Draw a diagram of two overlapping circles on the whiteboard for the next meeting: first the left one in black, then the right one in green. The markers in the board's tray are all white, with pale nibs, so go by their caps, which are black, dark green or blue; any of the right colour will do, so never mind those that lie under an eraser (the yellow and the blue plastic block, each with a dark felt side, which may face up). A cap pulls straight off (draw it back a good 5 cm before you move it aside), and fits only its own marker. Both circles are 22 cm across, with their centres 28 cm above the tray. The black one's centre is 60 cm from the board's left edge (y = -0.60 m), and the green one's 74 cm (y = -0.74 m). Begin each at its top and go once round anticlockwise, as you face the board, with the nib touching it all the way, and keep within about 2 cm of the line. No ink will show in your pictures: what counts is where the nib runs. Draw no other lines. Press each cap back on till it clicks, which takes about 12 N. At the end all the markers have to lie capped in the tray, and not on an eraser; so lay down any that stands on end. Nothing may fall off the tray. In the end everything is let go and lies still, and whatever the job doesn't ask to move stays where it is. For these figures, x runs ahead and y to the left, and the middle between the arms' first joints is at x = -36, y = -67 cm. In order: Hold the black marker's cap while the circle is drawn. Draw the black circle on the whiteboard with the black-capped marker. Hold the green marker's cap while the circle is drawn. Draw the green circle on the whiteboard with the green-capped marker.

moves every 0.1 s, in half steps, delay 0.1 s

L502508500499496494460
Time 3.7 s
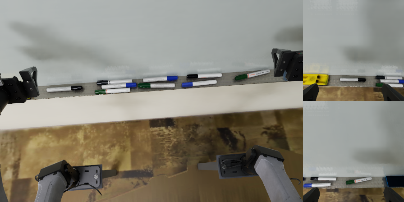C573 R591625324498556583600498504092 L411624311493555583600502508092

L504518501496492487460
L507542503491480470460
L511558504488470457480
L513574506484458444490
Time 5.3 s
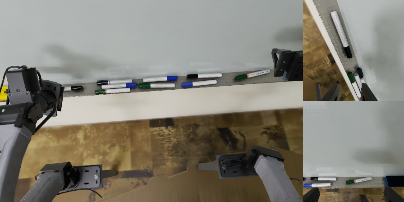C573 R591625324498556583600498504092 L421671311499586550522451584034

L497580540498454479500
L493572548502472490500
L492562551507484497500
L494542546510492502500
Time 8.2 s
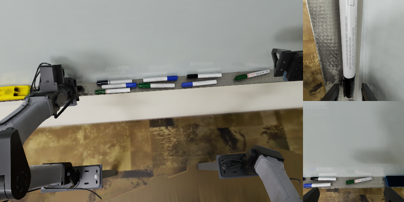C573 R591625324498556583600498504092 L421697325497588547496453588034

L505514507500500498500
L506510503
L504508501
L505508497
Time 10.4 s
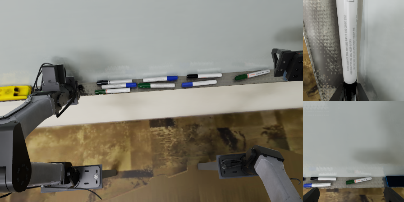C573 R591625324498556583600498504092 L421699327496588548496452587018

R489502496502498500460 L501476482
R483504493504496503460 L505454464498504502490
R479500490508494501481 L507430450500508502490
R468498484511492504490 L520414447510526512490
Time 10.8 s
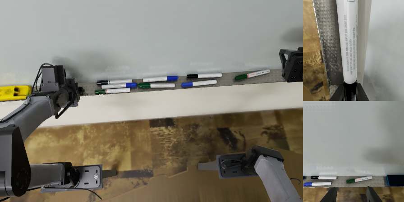C573 R591626324497557582600499504039 L422698323498589545495455589018

R457496482515490505500 L532414449516546523490
R444494482517486507500 L543432445518566534490
R441494481521484510500 L544444449519576540490
R442494481520486512500 L541450455522578545490
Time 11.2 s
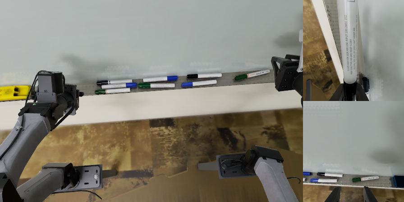C573 R584629320491554584599500511035 L428687314501587550518451585018

R441494479520486512500 L542448461526580548490
R439492480522486514500 L541446467531580551490
R441492481522486514500 L536444470533580553490
R446492482522490514500 L533444476536576556490
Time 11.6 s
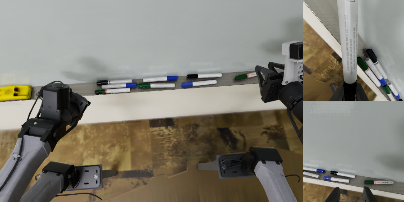C573 R573631315478547585597504523035 L437682306508583555558451565018

R448490482522490514500 L532444480538574556490
R448490482519492516500 L534446482540574556490
R450488483521492516500 L531446485542572557490
R452486483521494518500 L532444492544570557490
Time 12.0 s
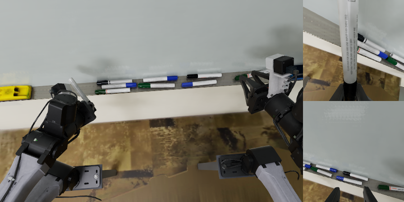C573 R562634310466541585594507535035 L445676301515577562588461527018

R454486485521496520500 L533442498547568555490
R456486486518496522500 L534438504551566556490
R456484488520496522500 L535434511553564553490
R457482488520498524500 L536426517558564551490
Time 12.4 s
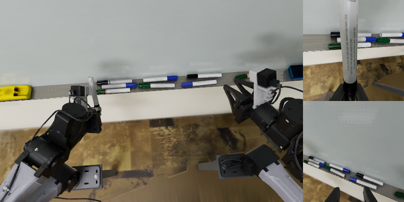C573 R551637305454534582589510545035 L453672297521573565598484486018

R456480486520496524500 L538420523560562550490
R456478486518496526500 L545410531567562547490
R457476488517498528500 L552400538569564543490
R456476488517496530500 L554394547574562540490
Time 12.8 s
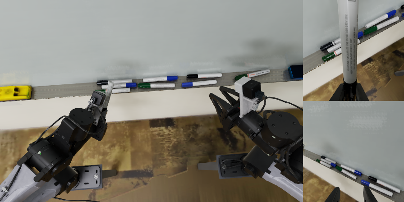C573 R541639301444528578583513555035 L459670296527569567586513451018

R454476485517496532500 L558388551576562539490
R454474485514494533500 L563382556579562537490
R450474485512494533500 L567378557579564537490
R448474486510492532500 L570370560581564533490
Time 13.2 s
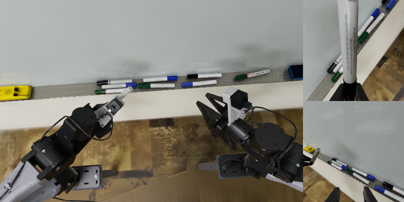C573 R532641296436519574576516562035 L465667299534562571560544433018

R444480483511490530500 L574364561584566532490
R446478486508490532500 L574362563588564531490
R447474488508490532500 L573358565590564529490
R451466499508494532500 L573356566591560527490
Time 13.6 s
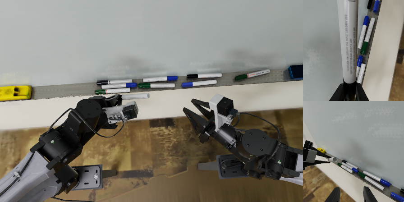C573 R523644293428513569570520569035 L473663305543555571522570432018

R454462506507494530500 L571354564593560527490
R461460513505496525500 L564358559588552520490
R467458514506498523500 L556362551581544515490
R473458513504496521500 L545370541572534507490
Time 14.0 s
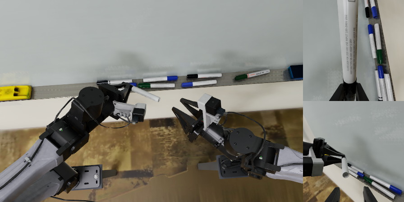C573 R516645294427509567568522570035 L481657312554547570489586451018

R479456512504496521500 L538376536565528502490
R484454509505496519500 L527386527552520493490
R485450503505496519500 L520394524543512488490
R487452502505496519500 L515396519537508485490
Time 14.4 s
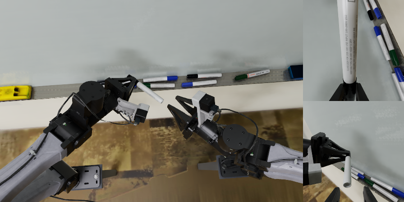C573 R513647297427509568568522570035 L485654314560542569476591466018

R492454501505496517500 L513400519534504484490
R492454501503496517500 L511402518532502483490
R494456501503496515500 L511404518530502481490
R494458501503496515500 L509412516528502483490
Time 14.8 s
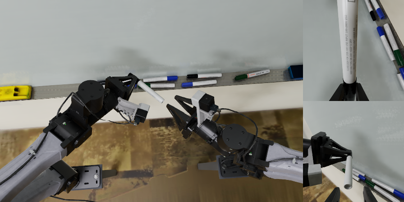C573 R512646297427508567567523571035 L486651315561538569475592471018

R494460499503498515500 L504432511521500486490
R494468499502498511500 L503452505514500490490
R496480497501498506500 L500468500509500494490
R498492498 L500484500505500497490
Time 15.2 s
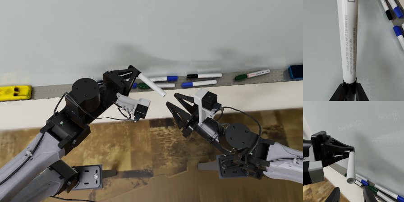C573 R512641297426503567565526571035 L487643317564528572480596480018

hold
L500504500
L500506500
L500506500
R502504500 L500506500
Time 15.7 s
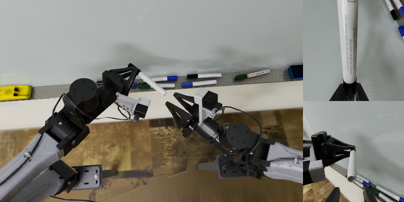C573 R511640297425502566564526572035 L487641317564526572482597482018

R500506500 L500506500
R500506500 L500506500
R500506500 L500506500
R500506500 L500506500
R500506500 L500506500
R500506500 L498506500
R500506500 L500506500
R500506500 L500506500
R500506500 L500506500
R500506500 L500506500
R500506500 L498506500
R490506510 L500506500
R478506518 L500504500
R459502535 L500506500
R449486545503500507500 L500506500
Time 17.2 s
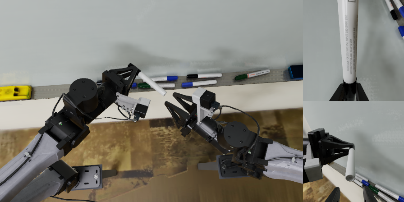C573 R510643298426505567566525571035 L487641317564526572482597482018

R450466541506498513500 L500504500
R457454533509498518500 L498504500
R462448528510496520500 L498504500
R467456524509498516500 L498506500
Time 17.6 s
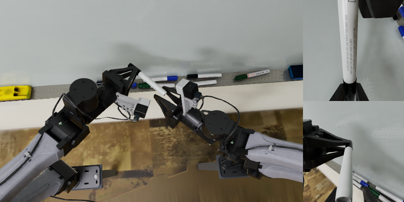C573 R503646305426509567567524571035 L487641317564526572482597482018

R474464522508498514500 L500504500
R478464518506498511500 L500504500
R481468517506498511500 L500504500
R483472517506500509500 L498504500
